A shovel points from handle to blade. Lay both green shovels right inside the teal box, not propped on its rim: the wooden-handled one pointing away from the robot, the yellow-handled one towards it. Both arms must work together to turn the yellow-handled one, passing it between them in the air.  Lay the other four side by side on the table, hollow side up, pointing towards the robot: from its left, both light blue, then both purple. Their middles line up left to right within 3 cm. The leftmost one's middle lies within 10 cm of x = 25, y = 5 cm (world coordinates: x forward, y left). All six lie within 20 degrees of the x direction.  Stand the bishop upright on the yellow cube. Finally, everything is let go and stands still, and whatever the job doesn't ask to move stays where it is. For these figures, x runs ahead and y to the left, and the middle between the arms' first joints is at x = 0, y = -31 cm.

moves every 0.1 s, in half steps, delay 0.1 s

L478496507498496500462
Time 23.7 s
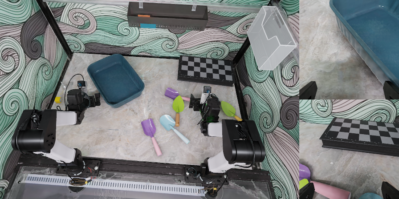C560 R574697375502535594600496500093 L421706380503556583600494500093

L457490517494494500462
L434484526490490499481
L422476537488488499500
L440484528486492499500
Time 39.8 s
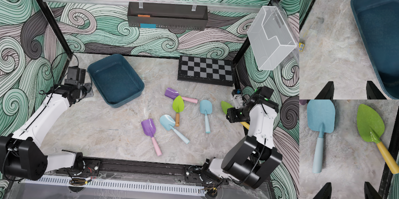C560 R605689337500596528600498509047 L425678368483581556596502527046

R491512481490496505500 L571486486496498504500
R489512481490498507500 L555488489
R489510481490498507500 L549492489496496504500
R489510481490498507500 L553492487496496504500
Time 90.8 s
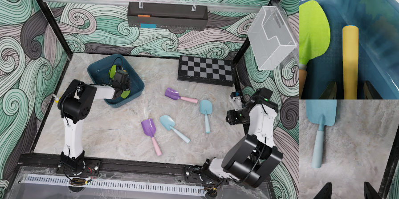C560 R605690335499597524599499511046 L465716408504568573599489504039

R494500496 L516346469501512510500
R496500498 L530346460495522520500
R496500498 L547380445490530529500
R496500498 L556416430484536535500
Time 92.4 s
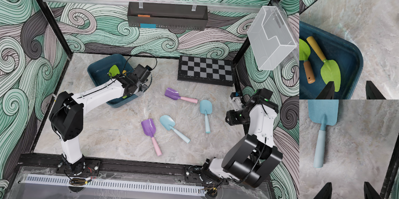C560 R604691334497597524599500511046 L492686379508582557577531445045

L546490433486548533500
L548498431484548533500
L546502429482550533500
L546500429482550531500
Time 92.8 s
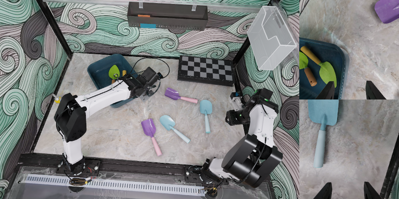C560 R604691334497597524599500511046 L500685371508585552557539427045

L546496427482550527500
L547498425482552527500
L547498423482552525500
L547498423482554525500
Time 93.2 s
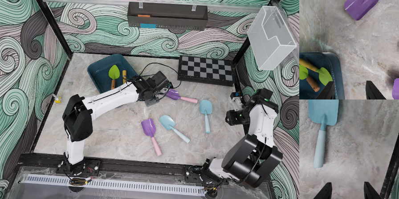C560 R604691334497597524599500511046 L509685363509589545532541414045

L547500423482554525500
L547498423481554523500
L547500419481554523500
L545500417479556523500
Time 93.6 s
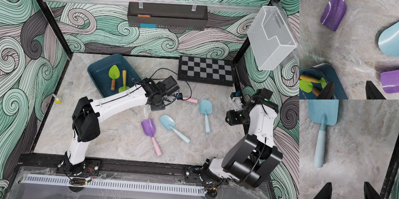C560 R604691334497597524599500511046 L517685354510592539505538408045

L545500415479556521500
L545500413479556521500
L545506411481556521500
L546508407481556519500
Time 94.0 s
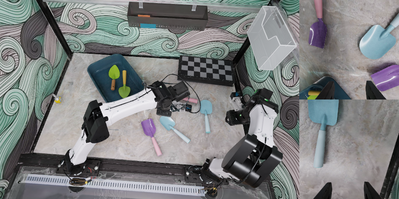C560 R604691334497597524599500511046 L527685345512594532477534409045

L544518405481556519500
L544524407479556519500
L525518426483542515500
L522526429483540513500
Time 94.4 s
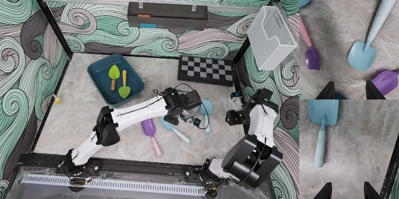C560 R604691334497597524599500511046 L537688335513596525452528417045

L520530429483538513500
L526530432485536511500
L522540438487530509500
L509540447487524509500
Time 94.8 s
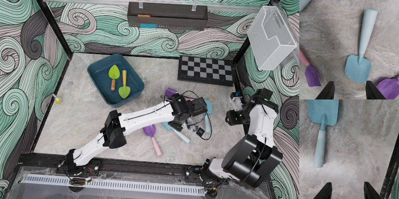C560 R604691334497597524599500511046 L541694329513597520438523425045

L503534458488516507500
L504530466488512505500
L504530466488510505500
L502532464488510505500
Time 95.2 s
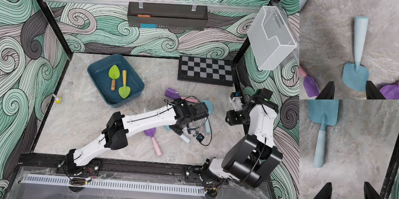C560 R604691334497597524599500511046 L543697327513598518433522429045

L500532462488510507500
L500528462488510505500
L502522464490508505500
L498522466490508505500
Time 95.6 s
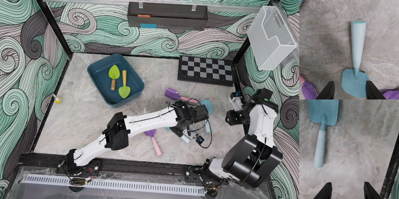C560 R604691334497597524599500511046 L543701326512598517431520430045

L498514468490506505500
L494512470490504505500
L494508470490504505500
L492508470490504505500
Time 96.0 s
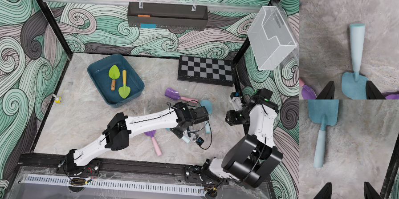C560 R604691334497597524599500511046 L544703326513598517431521431045

L492506470490504505500
L490506471488504507500
L492502470490504505500
L492500470490504505500
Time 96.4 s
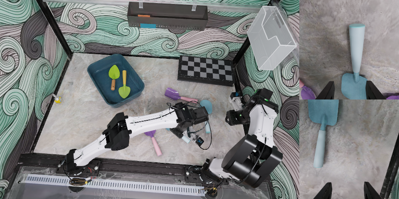C560 R604691334497597524599500511046 L544704326513598517430521432045

L494500470490502505500
L492502470490502505500
L492500470490502505500
L494500470490502505500
L492500470490502505500
L492500470490502505500
L494500472490502505500
L492500472490502505500
L494500470490504505500
L494500472490502505500
L494500472490502505500
L494500472490502505500
L494500472490502503500
L494498472490502503500
L494498472490502503500
L492498470490502505500
L492498470490502505500
L500520472482504497500
L510540473475504490500
L512556475469506484500
L521546483470506476500
L524522493476504475500
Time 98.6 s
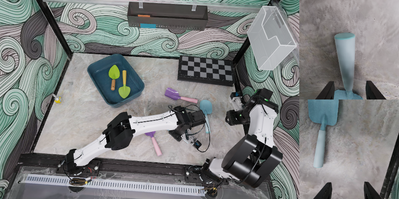C560 R604691334497597524599500511046 L543717324513599506429514431045

L528498494485502479500
L527484490491504483500
L515490485491504491500
L505494484490502495500
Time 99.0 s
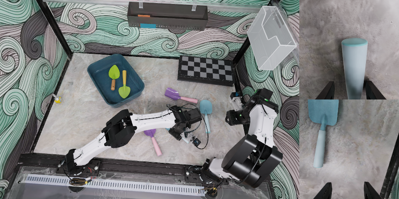C560 R604691334497597524599500511046 L547719326521598504430518431045

L501496484490502497500
L501496484490502497460
L499496484490502499460
L497494482490502501477
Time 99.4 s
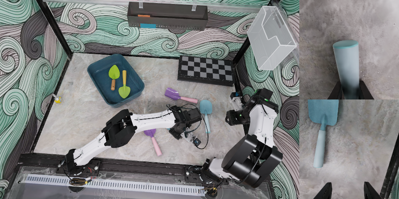C560 R604691334497597524599500511046 L547719326523597504430520431022

L495494480490502501479
L495494480490502501479
L495494482490502501479
L493466480490502501490
L493438480490502503490
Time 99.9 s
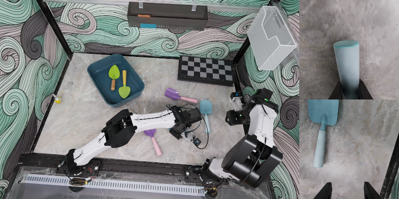C560 R604691334497597524599500511046 L548719326523597504430520431022

L493412480490502501490
L497390482490502499490
L493416480490502501490
L487440479490502503490
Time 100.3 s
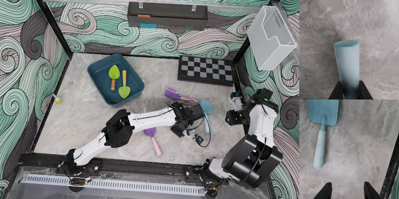C560 R604691334497597524599500511046 L549709326525597505430521431022

L483468477488500505490
L485476477488502505490
L491474481490500501490
L495474482490500499490
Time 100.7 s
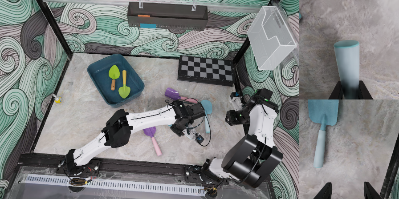C560 R604691334497597524599500511046 L547708326522597504430518431022

L495474482490500499490
L495474482490500499490
L495476482490500499490
L497474482492500499490
L497474482492500499490
L495474482490500499490
L495476482492502499490
L495474482492502499490
L495474482490500499490
L495476482490500499490
L495476482492500499490
L495474482492500499490
L495474482492500499490
L495476482492500499490
L495474482492500499490
L495474482492500499490
L495474482492502499490
L495476482492502499490
L495476482492500499490
L487450483490494501490
L479426485488486503490
L463392488488474505490
L447374489486464507490
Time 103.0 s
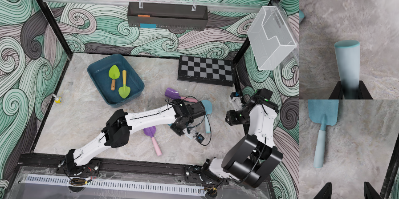C560 R604691334497597524599500511046 L547701326523597504432519429022

L419396491485458511490
L397416490485456515490
L391432491487458515490
L393438493491458511490
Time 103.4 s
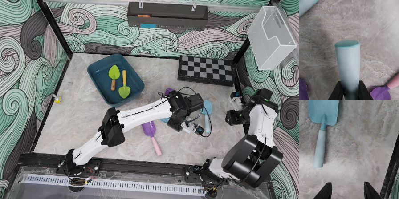C560 R604691334497597524599500511046 L536692327516599503446511417022

L397446494492456506490
L412456496494460504490
L418460499496458502490
L418464501496454500490
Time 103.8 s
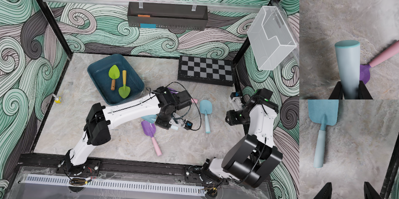C560 R604691334497597524599500511046 L522689328510599504462507408022

L428468499496460500490
L424466499498458502490
L420466499498456502490
L430470494498462502490
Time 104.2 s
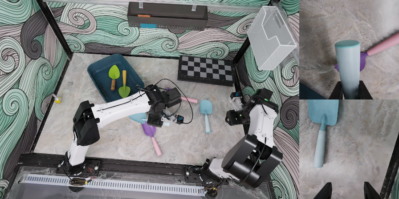C560 R604691334497597524599500511046 L511688330506600505480506402022

L422468497498458502490
L418470497500454502490
L428474495498462504490
L424472497500458504490
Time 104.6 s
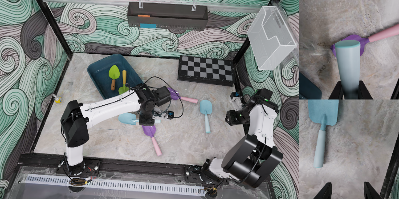C560 R604691334497597524599500511046 L499688331502600506500506400022

L420474497500454504490
L425478491500462504490
L421474493502458504490
L417474493502456506490
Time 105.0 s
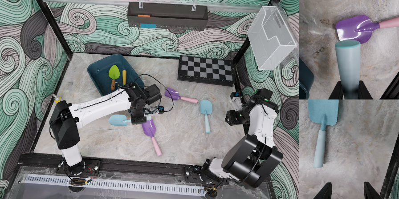C560 R604691334497597524599500511046 L490687333499600508517508402022

L429478492500462506490
L422478495502460506490
L413480491502456506490
L423482489500462506490
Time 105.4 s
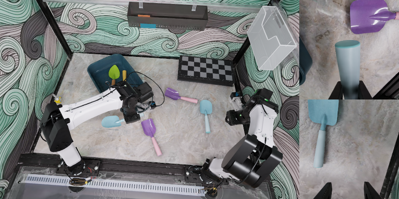C560 R604691334497597524599500511046 L480687335494599509535511407022

L421478493504460506490
L415480491504458506490
L423484487502464506490
L419480491504460506490
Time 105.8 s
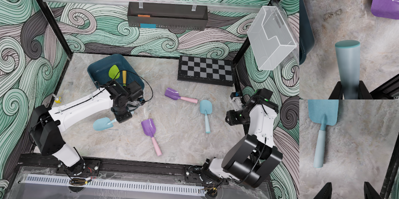C560 R604691334497597524599500511046 L468687336490599511552514416022

L415480491506458508490
L425484489502464508490
L417484489504462508490
L413484489506460508490
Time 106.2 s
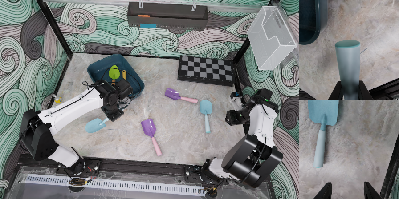C560 R604691334497597524599500511046 L459686338486598513566518427022

L419486487504464506490
L417484491508462505490
L415486491508462505490
L421490489506466506490
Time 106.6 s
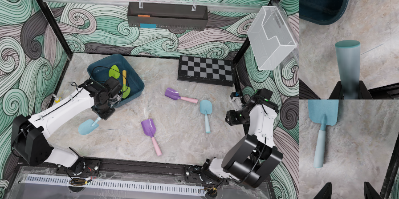C560 R604691334497597524599500511046 L446686339482597513578523442022

L419498491508464505490
L419508493510464505490
L421512493508466505490
L434528494510466505490
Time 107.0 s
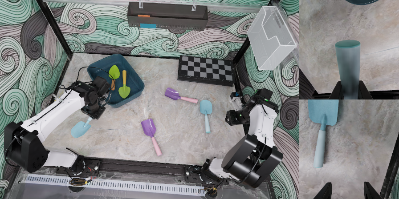C560 R604691334497597524599500511046 L433688340476596513587527458022

L448544497512468503490
L454558497514468503490
L464564500516468503490
L474562508518468503490
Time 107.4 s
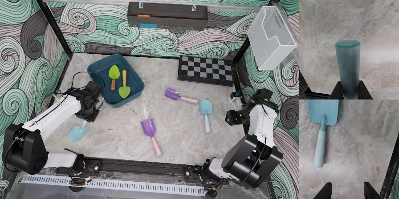C560 R604691334497597524599500511046 L425699339472595512591531472022

L483558509518472501490
L487544511516476501490
L492538506512482501490
L496530506508486499490
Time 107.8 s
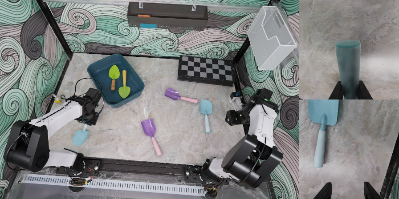C560 R604691334497597524599500511046 L423709340470594516593533484022

L496528502504490500490
L496524498502492500490
L496520494502494502490
L496516492
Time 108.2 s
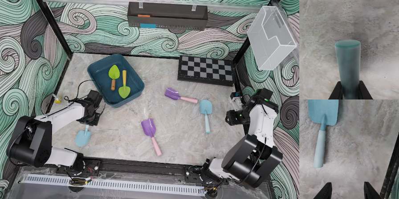C560 R604691334497597524599500511046 L423714341470594517594533487022

L496514492
L498510492
L497508490
L497506488
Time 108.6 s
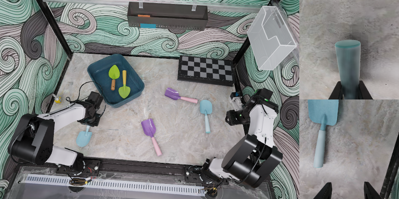C560 R604691334497597524599500511046 L423716342470594518594533487022

L497504488
L495504486496496502490
L495504486496496502490
L495502484496496502490
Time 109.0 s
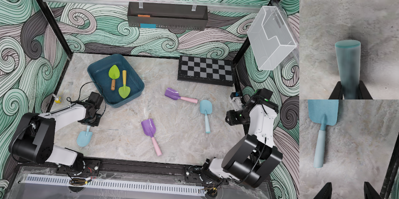C560 R604691334497597524599500511046 L423717342470593519594533488022

L495500484494496502490
L495500486494496502490
L495498486494496502490
L495498486
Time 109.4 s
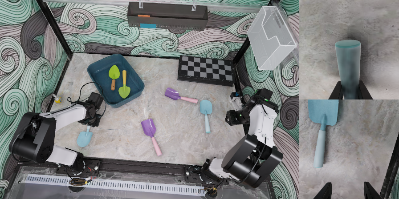C560 R604691334497597524599500511046 L423718342470594518594533487022

L497496486
L497496486
L497496488
L497496488
L497496488
L495496488
L495496488
L497496488
L497496488
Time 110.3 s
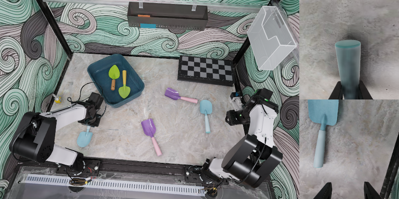C560 R604691334497597524599500511046 L423718342470594518594533488022

L497496488
L497496488
L497496488
L497494490
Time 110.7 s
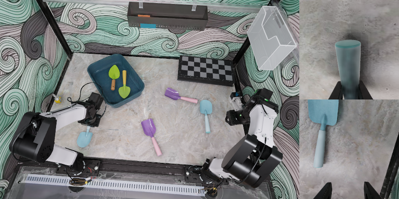C560 R604691334497597524599500511046 L423718341469594517594533488022

L498494494
L498494500
L500494502
L500494504
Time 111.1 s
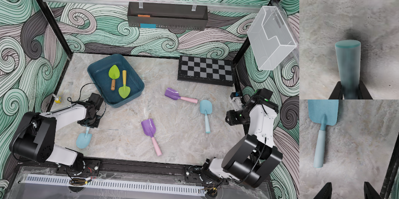C560 R604691334497597524599500511046 L422718340468594515594533488022

L502494504
L502494504
L502494504
R476506507490504497500 L500494504504500500519
R453512517481510491500 L500494504504500500519
R431518522469516488500 L506468502504500500516
R429524520461526484500 L510440499
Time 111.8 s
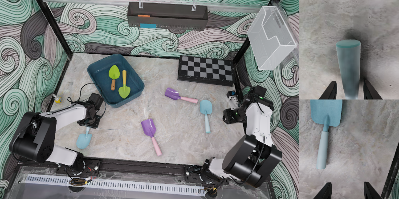C560 R597691337501598519599497512046 L422717340468594515593534489039

R441524516459534481500 L500416506514498493500
R449518515461536478500 L489406513523494491500
R464512508469532480500 L480426505519494491500
R472532502475528482500 L468444508521494489500
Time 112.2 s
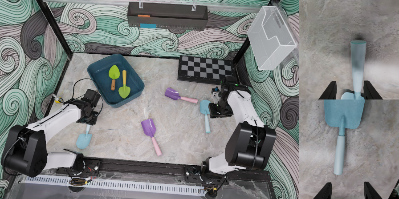C560 R586695342509600500600491504046 L421704341470592525595531496039

R476556498477524483500 L463456514523494487500
R478560497479520485500 L467464518525498486500
R488546497485514489500 L467466522531500482500
R498526494492510493500 L464466528537500478500
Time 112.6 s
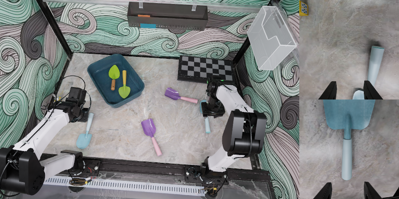C560 R582702342514598489599485496046 L413697343472590534596527508039

R504510494496506494500 L458460535543500475507
R502508494496502494500 L465456542547504475507
R502508494494502496500 L483464541539510480500
R501508492494500496500 L491470541531514484500
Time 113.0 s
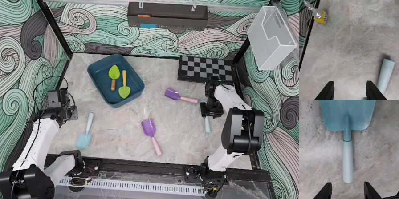C560 R582703342515598489599484493046 L402691345477584548597515521046

R499508492494500496500 L496472538527514486500
R499508492494500496500 L494472534525512488500
R499508492494500496500 L494470534523512491500
R499508492494500496500 L496470532524512493500
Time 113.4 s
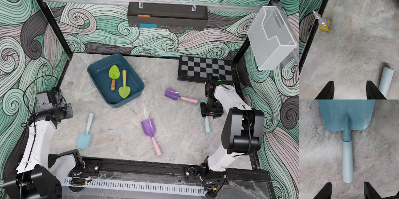C560 R582703342515598489598484493046 L400689347482582554597507522046

R499508492494500496500 L498468532522512495500
R499508492494500496500 L498468532522510495500
R499508492 L496466532522510497500
R499506492 L494464532522510497500
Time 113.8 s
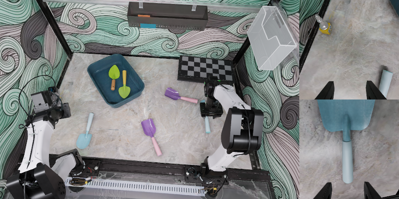C560 R582703342517598488598482493046 L398688348484580557597503523046

R500504494 L496466532520510499500
R500502494 L500468530518510499500
R500504494 L502468530516510501500
R500504494 L502468528516510501500
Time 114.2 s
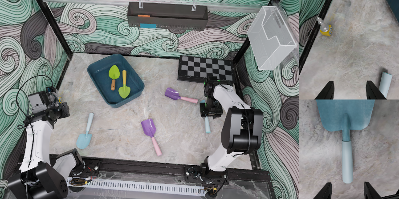C560 R582703342517598488598482493046 L397688348486580559597501523046

R500504494 L502468528516510503500
R500504494 L502470528516510503500
R500502494 L500470526516508503500
R500502496 L502470526516508503500
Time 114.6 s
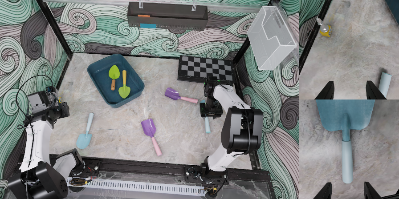C560 R582704342517598488598482493046 L397687348486579559597501522046

R500502496 L502472526514508503500
R500500496 L502472526514508501500
L502472526514508501500
L502472526514508501500
L502470526514508503500
L502470526516508503500
L501474522514508503500
L501480518512508501500
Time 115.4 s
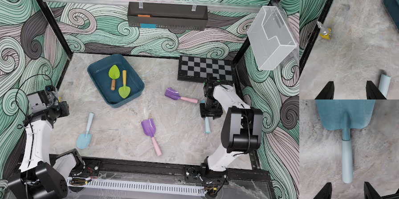C560 R582704342517598487598482493046 L397686349486578561598500522046

L501480516510506501500
L501482516510506501500
L501482516510506501500
L501482516510506501500
